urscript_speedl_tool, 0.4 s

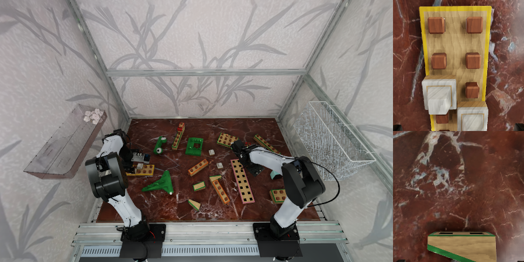R 318 825 435, 49 82 28, 50 -1 -86, 84. L -351 814 429, 11 99 -1, 0 -1 -100, 83. Camera 886, -1 77 64, 100 1 0

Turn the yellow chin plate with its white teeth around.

speedl(in_tool([0.000, 0.000, 0.000, 0.00, 0.00, 0.00]), a=5) # right
rq_move(27) # right
speedl(in_tool([0.001, 0.000, 0.003, 0.00, 0.01, 0.00]), a=5) # left
rq_move(25) # left
